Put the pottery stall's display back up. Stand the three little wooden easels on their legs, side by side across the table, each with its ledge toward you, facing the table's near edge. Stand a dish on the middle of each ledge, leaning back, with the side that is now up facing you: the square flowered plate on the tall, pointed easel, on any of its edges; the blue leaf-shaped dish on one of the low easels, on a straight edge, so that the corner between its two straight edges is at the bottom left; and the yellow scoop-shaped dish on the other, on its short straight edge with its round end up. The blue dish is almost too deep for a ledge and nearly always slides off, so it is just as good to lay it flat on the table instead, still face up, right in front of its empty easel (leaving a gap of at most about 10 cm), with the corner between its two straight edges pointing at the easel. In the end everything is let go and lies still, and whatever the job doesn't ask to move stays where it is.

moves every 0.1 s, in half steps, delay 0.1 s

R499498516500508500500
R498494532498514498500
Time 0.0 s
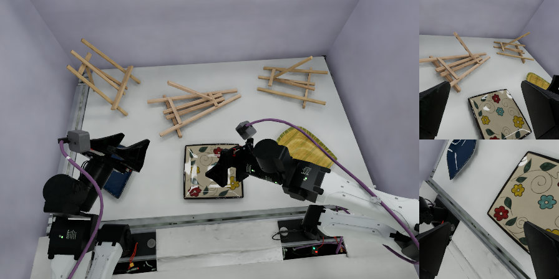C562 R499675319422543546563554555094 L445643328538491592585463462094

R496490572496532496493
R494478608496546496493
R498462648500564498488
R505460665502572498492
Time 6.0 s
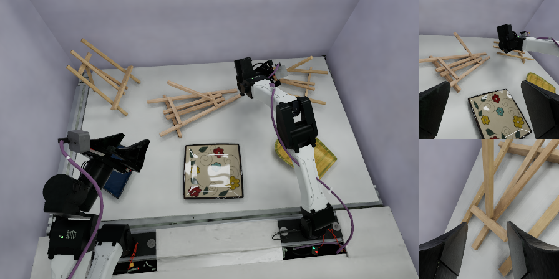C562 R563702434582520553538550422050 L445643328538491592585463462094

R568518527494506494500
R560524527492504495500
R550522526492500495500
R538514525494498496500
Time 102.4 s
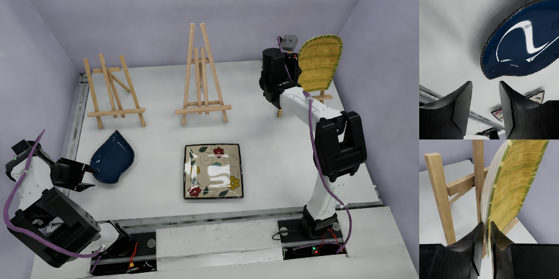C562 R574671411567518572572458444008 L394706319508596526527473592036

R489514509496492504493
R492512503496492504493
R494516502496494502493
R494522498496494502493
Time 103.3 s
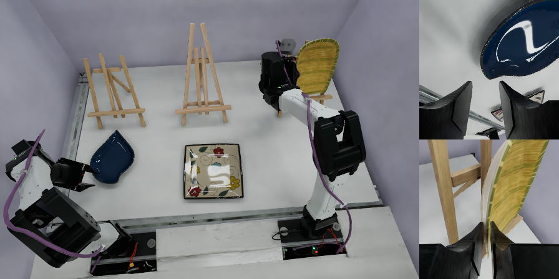C562 R574676410566520572572457446008 L394706319508596526527473592036

R495524490500494504493
R495518492500494504493
R495516492502494504493
R495514492502494504493
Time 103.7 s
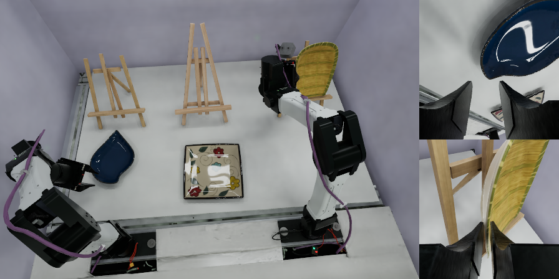C562 R575678410566520572572457446008 L394706319508596526527473592036

R495512492502494502493
R492508493500494502493
R494508494500494502493
R492508493498494502493
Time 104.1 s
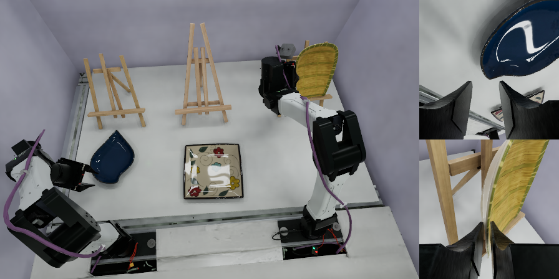C562 R575678410566519572572458445008 L394706319508596526527473592036

R495508492498494502493
R494508494498494502493
R492508493498494502493
R492508493498494502493
R493508491498494502493
R494508494498494502493
R494508494498494502493
R494508494498494502493
R492508493498494502493
R492508493498494502493
R494508494498494502493
R495508492498494502493
R494508494498494502493
R495508492498494502493
R495508492498494502493
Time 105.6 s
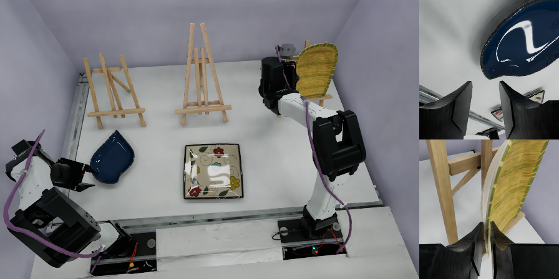C562 R575678410566519573572458445008 L394706319508596526527473592036

R494508494498494502493
R495508492498494502493
R493508491498494502493
R492508493498494502493
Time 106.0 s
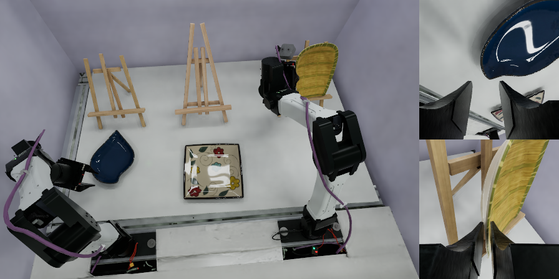C562 R575678410566519573572458445008 L394706319508596526527473592036

R492508493496494504493
R495508492496494504493
R495508492496494502493
R492508493496494502493
R492508493496494502493
R492508493496494504493
R495508492496494504514
R495508492496494504511
R492508493496494502509
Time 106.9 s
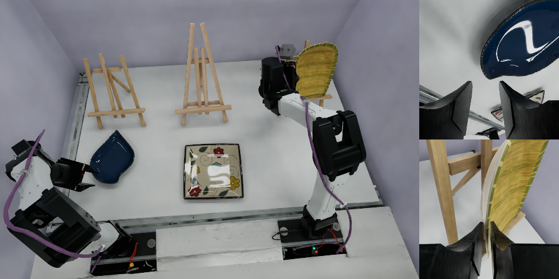C562 R575678410566519573572458445018 L394706319508596526527473592036

R495508492496494502500
R495508492496494502500
R495508492496494502500
R495508492496494502512
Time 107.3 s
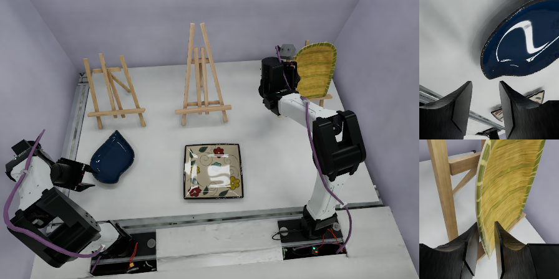C562 R575678410566519573573459445018 L394706319508596526527473592036

R495506492496494502512
R495506492496494502509
R494504496
R496506496
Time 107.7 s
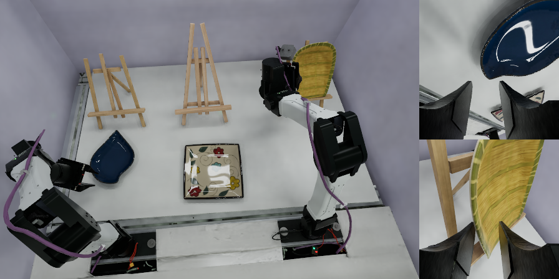C562 R575678409565519574573459446029 L394706319508596526527473592036

R496510496
R493508491 L514496505504506498500
R487506487 L525492512508514497500
R480504476 L556482524517530489500
R472502468 L584474535523544482500
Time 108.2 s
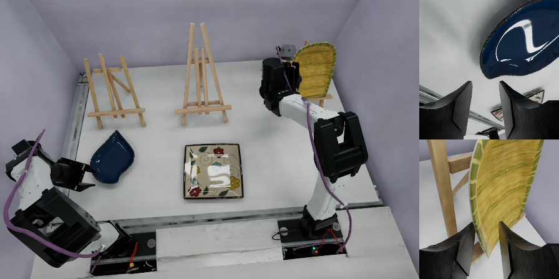C562 R574678409565519574574459446029 L396705320510596527529471591036

R465500457494496502500 L611470539532556472496
R462500451492496501500 L628470536535562467500
R470504446485488507500 L636476529537564459494
R476508442479480510500 L641482523536566453500
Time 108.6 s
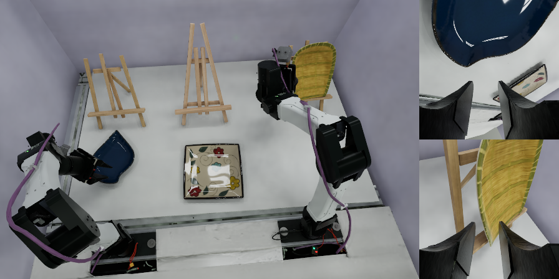C562 R568676404561521576577461449029 L411702326530589534547455576032

R479522430468466522500 L643488519534568448495
R476536424459454531500 L641494521534568446500
R465558411453448540500 L641500521532568446500
R457576402446444546500 L639502521534566446500
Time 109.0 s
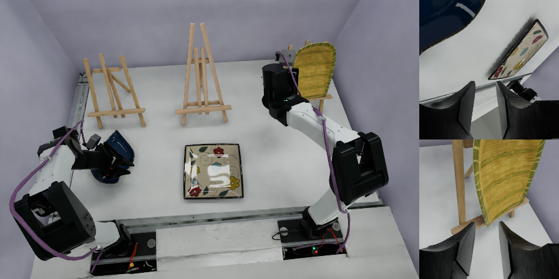C562 R566673394544535583588467467029 L431703329559575529556436552028

R448596392440444549500 L637504523538566449500
R437606385436444553500 L636508525540564447500
R425608382435446557500 L629514518540560449500
R415606379435448559500 L621518513538554449500
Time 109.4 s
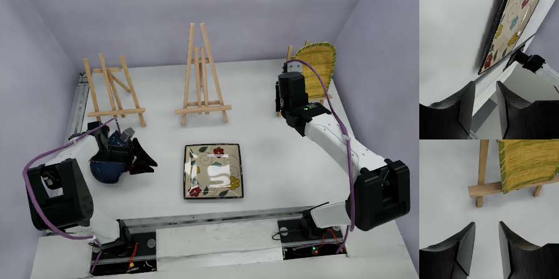C562 R560682380513559580599485495029 L451707331581557512553419525028

R409600381435452563500 L595512511533542456500
R405594380437454563500 L574506508529532462500
R405584386437456565500 L543494509522518472500
R403578386437458567500 L523484512518508477500
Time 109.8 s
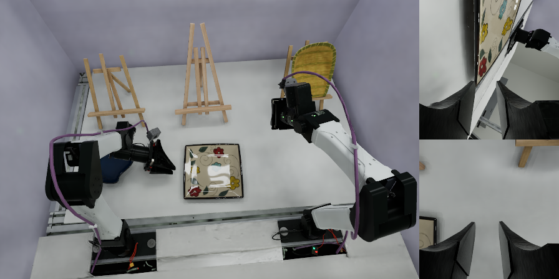C562 R550694365480576561598513516029 L463711330590544500544411508028

R406568392438460569500 L513482511513504483500
R408566395436462571500 L511482507511504485500
R414566397434464573500 L510484505509502487500
R420560399434468575500 L510484505507502489500
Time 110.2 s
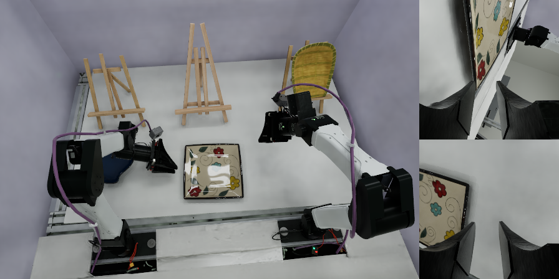C562 R539702353449578536586546523029 L464711331591542501542409504028

R427544406438472577500 L510486503505502488500
R435530411442476580500 L508486501505502488500
R444512419448480580500 L508486501503502488500
R454502424452486578500 L508486501503502488500
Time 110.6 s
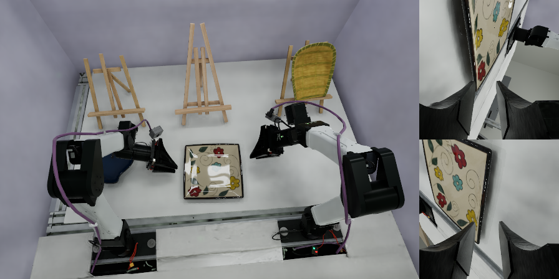C562 R532710341424564511565574514029 L464711332591542502542409503028

R465490439461490567500 L508486501503502490500
R474482452469492558500 L508486501503502490500
R480478470479494542500 L508486501503502490500
R488480479484494531500 L508486501503502490500
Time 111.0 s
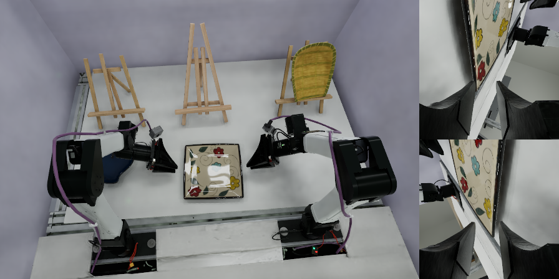C562 R528711335411546502546589505029 L464711332591542502542409503028

R491486481484494521500 L508486501503502490500
R493490481485496517500 L508486501503502490500
R493494481485496513500 L506490500503502492500
R495494482487496513500 L504494502
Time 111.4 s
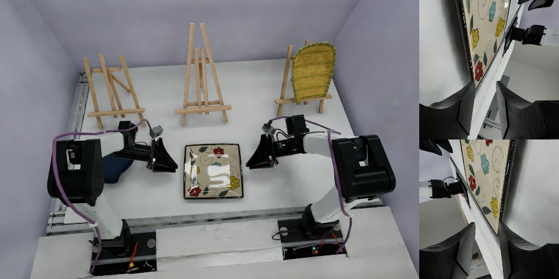C562 R528710335409542501542590505029 L465709332592539502539408503028

R495494482485496513500 L502496502
R495494482485496513500
R495494482485496513500
R495496482485496511500
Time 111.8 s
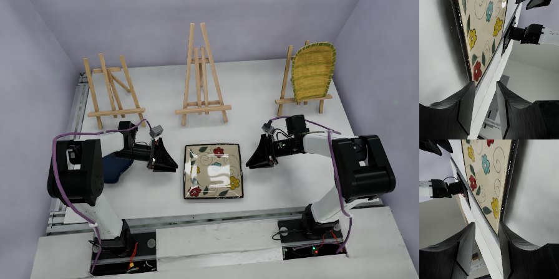C562 R528709335409542501542591505029 L465709332592538502538407502028

R495496482485496511500
R495496482485496511500
R495496482485496511500
R495496482485496511500
R497496484485498511500
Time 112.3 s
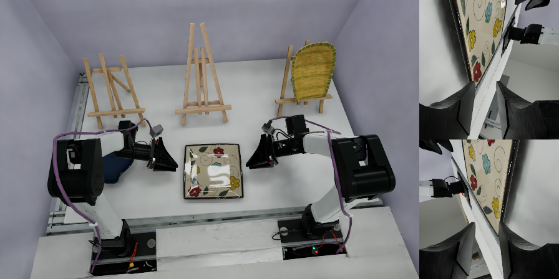C562 R527709334409541500541591503029 L465709332593538502537407501028

R497496486489498507500
R499496490494498506500
R501496492496500504500
R501498492
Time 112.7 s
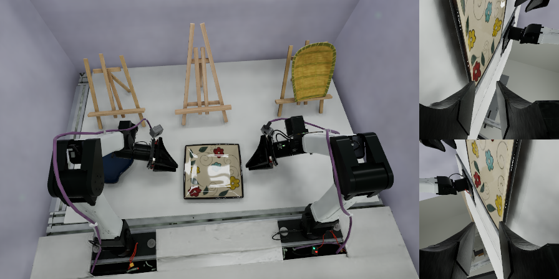C562 R527709333408538498538592501029 L465709332593537502537407502028

R500500494
R500500494
R500500494
R500500494
R500500494
R500500494
R500500494
R500500496
hold
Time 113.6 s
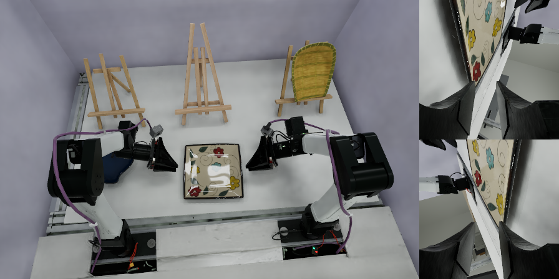C562 R527709332407538498538593500029 L465709332593537502537407502028

hold
hold
R500504502 L502506500
R500510502 L504514500
R498524504500498500500 L508528501500498500500
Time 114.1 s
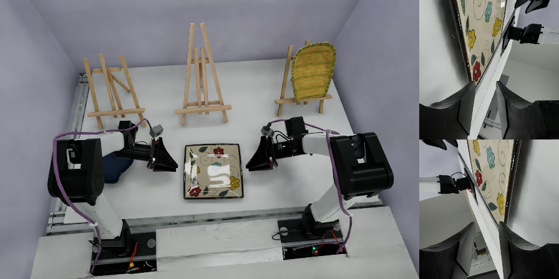C562 R527709333407537498537593500029 L465709332593537502537407502028

R496536504 L510540501
R496546504 L512548497
R494546504502496498500 L512550495498496500500
R492540505504496498500 L514542497
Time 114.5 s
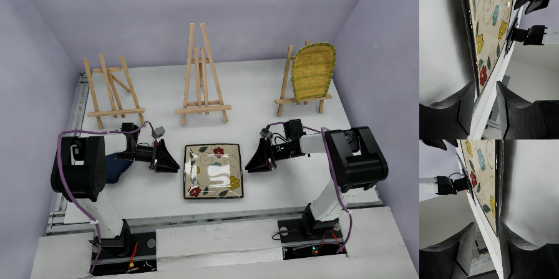C562 R527715333407537496537593497029 L466715332593537502537407502028

R489534507506496500500 L518532499
R483524507508496501500 L524518502
R478516502506496498500 L528512502
R470508500 L532506500
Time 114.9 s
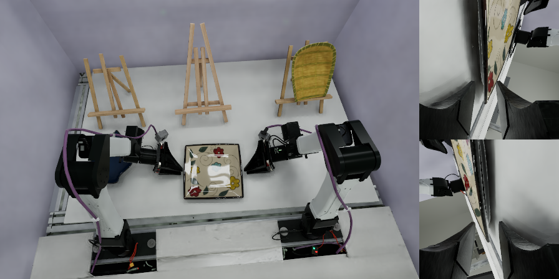C562 R526719333407537496537593498029 L469718332593537502537407501028

R468506502 L532504502
R476506504 L522502502
R477504506 L518500503
R479506508504504496500 L516500505502494502500
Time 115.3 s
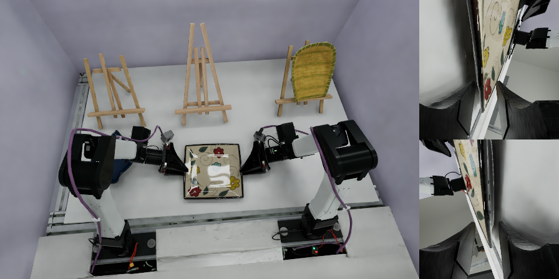C562 R522718333407535495535594499029 L474718332593536501536407502028

R480506504504502494500 L516500501502494504500
R477506506504502494500 L514500501
R477506510507502492500 L512498503502496504500
R481506511507504492500 L506498506504494504500
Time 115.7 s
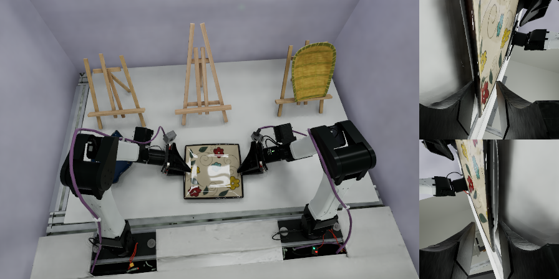C562 R519718332406534494535594498029 L476719331593536501536407504028

R485508509507504492500 L504498506504496504500
R487508509505504492500 L504498504506496504500
R489506511506504494500 L502498504506496504500
R491506511506502494500 L502498504506496504500
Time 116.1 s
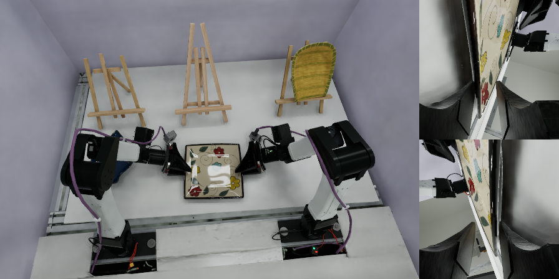C562 R518718332406535494535594497029 L476719332593536501536407504028

R493508510506502494500 L502498504506496504500
R495508510506502494500 L502498502506496504500
R495508510506502494470 L502498502506496504473
R495508510506502494470 L502498502506498504473
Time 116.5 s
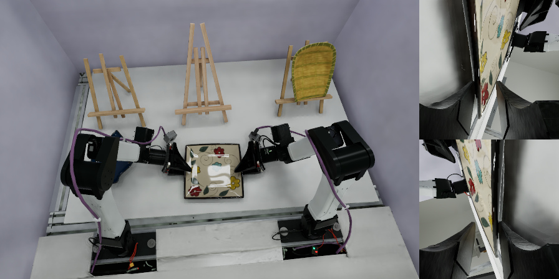C562 R518719332407536495536593497021 L476719332593538502537407504020

R493504508506500496480 L502492502506498500482
R489494507506498500494 L504490500506500500488
R489494507506498500494 L504490500506500500488
R489494507506498500494 L504490500504500500488
